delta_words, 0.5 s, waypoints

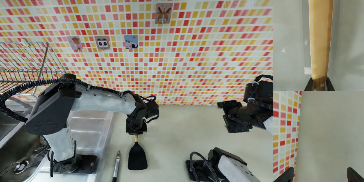R 407 410 248, 25 85 46, 9 46 -89, 80. L -17 531 227, -4 100 -2, 100 5 6, 16. Camera 565, -2 68 73, 100 3 0

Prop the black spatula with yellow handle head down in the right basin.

R away 1 ccw 1 open 1 L right 2 up 24 tipright 2 close 16
